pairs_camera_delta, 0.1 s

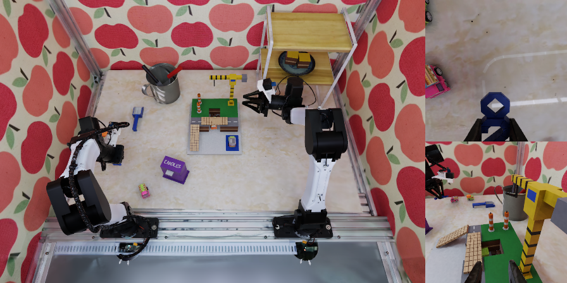R 131 -163 1013, -98 -11 17, 18 -86 48, 28. L -364 58 994, 6 21 98, 100 6 -7, 29. Camera 968, -1 -48 -87

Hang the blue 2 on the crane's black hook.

R: rotation rx=-0.1 ry=+0.0 rz=+0.0 grip=+1 | L: position x=+20 y=-46 z=-5 rotation rx=+7.2 ry=-3.0 rz=-1.1 grip=-11
